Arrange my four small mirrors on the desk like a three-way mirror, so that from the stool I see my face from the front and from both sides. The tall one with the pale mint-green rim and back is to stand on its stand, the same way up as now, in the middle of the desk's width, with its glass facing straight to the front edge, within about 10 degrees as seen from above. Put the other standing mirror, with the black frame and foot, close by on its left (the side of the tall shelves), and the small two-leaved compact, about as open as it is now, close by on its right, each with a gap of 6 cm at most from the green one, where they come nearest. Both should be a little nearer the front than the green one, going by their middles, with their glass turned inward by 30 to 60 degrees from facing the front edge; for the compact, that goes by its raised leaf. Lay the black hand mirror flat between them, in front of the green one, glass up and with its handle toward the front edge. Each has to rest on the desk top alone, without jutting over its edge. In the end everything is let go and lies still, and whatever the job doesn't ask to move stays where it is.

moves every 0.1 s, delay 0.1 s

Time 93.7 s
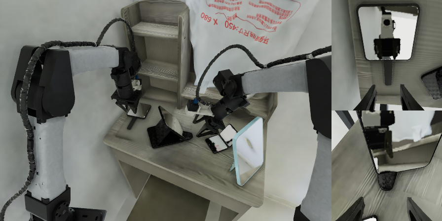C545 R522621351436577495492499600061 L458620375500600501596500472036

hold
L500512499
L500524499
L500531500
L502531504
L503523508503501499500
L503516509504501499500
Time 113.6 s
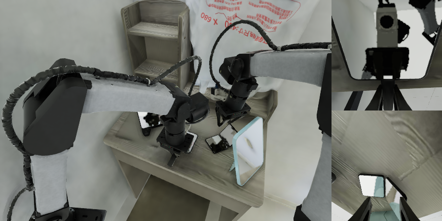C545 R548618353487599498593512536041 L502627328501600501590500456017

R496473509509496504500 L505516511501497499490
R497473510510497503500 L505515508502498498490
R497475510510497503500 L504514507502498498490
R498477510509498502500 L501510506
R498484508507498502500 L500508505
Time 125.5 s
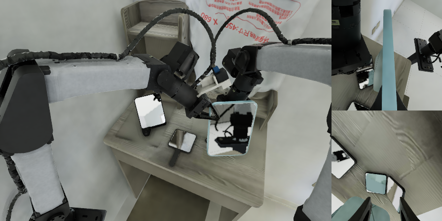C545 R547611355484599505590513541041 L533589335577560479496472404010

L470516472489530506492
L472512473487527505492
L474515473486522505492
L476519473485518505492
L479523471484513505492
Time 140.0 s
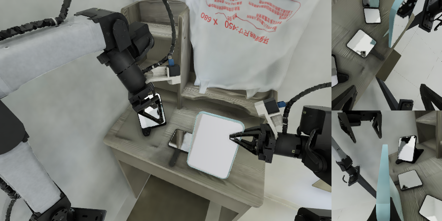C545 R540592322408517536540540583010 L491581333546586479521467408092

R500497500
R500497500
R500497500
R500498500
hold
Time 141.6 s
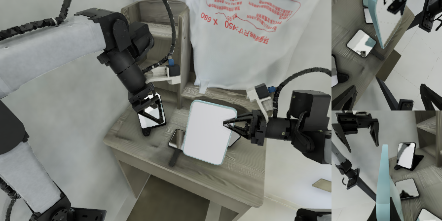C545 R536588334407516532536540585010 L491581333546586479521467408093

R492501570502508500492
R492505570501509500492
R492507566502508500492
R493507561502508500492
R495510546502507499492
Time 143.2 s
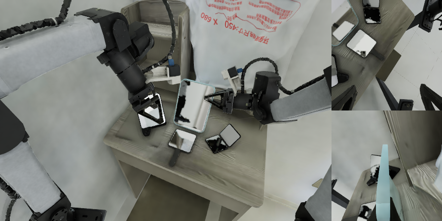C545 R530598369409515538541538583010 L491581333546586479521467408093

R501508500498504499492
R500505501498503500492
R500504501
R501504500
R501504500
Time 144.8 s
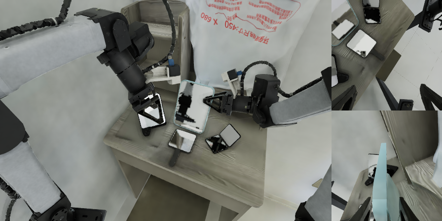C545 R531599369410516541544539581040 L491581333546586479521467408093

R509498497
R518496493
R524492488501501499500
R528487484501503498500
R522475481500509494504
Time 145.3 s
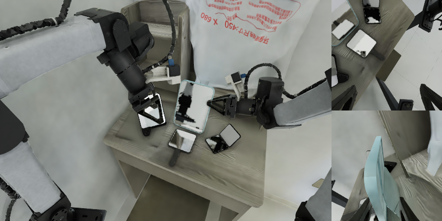C545 R535602367411519542546543578040 L491581333546586479521467408093

R517468479499515491500
R517467477497518488517
R522472477494520487515
R531484477493517489526
R540496475491514492518
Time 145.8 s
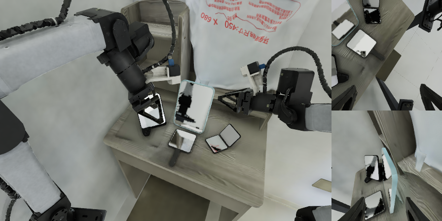C545 R543587359423527557563537568062 L491581333546586479521467408093

R547507476490516494524
R549513477489518494515
R536511480491515495511
R527507485493511495500
R515505491496506496500
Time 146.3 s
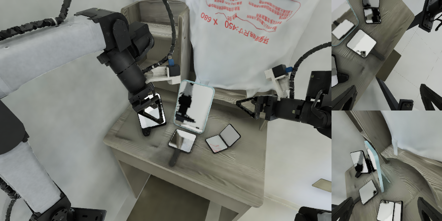C545 R559588351439540569579539547092 L491581333546586480521467408093

R509503495498503497500
R504498497
R503495499502501498500
R503494500503501498500
R503493500504501498500
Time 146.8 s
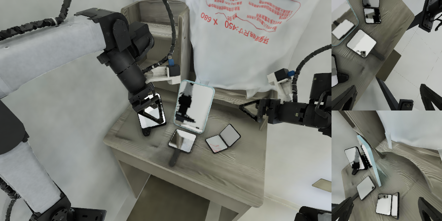C545 R561591350441544568581540543092 L491581333546586480521467408093

R503493500504500499500
R502495500503500499500
R501497501
hold
hold
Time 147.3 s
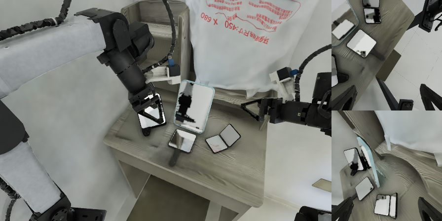C545 R562590350443543570582538544092 L491581333546586480521467408093

hold
hold
hold
hold
hold
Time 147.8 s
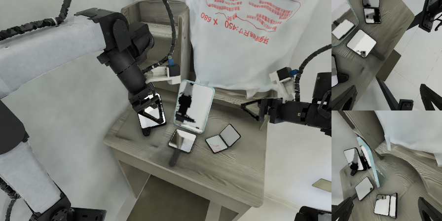C545 R562590350443543570582538544092 L491581333546586480521467408093

hold
hold
hold
hold
hold
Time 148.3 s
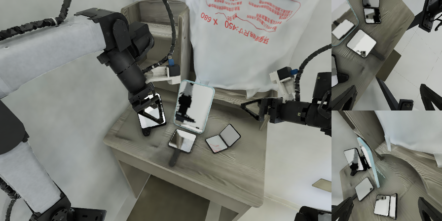C545 R562589350443543570582538544092 L491581333546586480521467408093

hold
hold
hold
hold
hold
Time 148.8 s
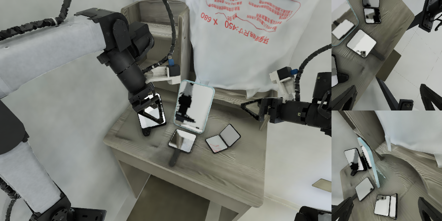C545 R562589350443543570581538544092 L491581333546586480521467408093

done
